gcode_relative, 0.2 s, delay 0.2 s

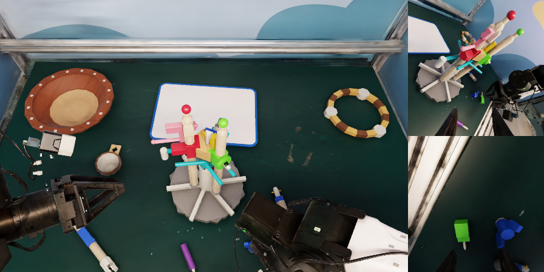R 117 -131 74, 5 6 -100, 82 57 7, 47. L 207 157 231, 44 -86 -25, -52 -47 72, 42. Camera 4 10 703, 54 -1 -84, -1 -100 1

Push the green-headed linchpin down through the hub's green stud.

T1 G91 G1 X-0.2 Y-0.8 Z0.1 A0.1 B0.2 C-0.1 S47.7
T2 G91 G1 X0.0 Y0.0 Z0.0 A0.0 B0.0 C0.0 S42.6
